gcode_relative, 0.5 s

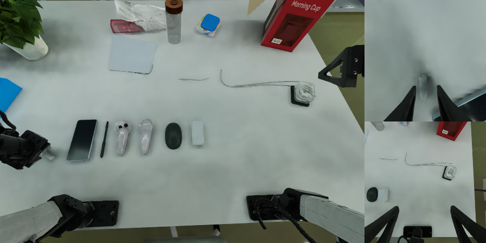R 278 -351 317, 51 -1 -86, 1 -100 2, 94. L 197 491 31, 13 20 -97, 87 -49 1, 39. Camera 67 10 559, 40 -3 -91, -3 -100 1

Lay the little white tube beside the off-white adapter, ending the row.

T2 G91 G1 X-0.6 Y-0.6 Z0.2 A-0.2 B-0.2 C-0.2 S38.1
